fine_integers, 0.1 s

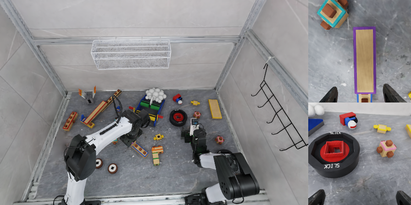R 379 -290 67, 90 -5 -44, -3 -100 6, 90. L 312 66 85, 10 16 -98, 75 -66 -3, 59. Camera -67 -30 912, 61 -4 -79, -5 -100 2
37881,-28984,6723,26105,115,16333,9020,31168,6600,8468,-27595,-12471,-2338,5889

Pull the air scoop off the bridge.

37888,-28985,6735,26102,114,16338,9020,31339,5935,7983,-27619,-12826,-2358,5852
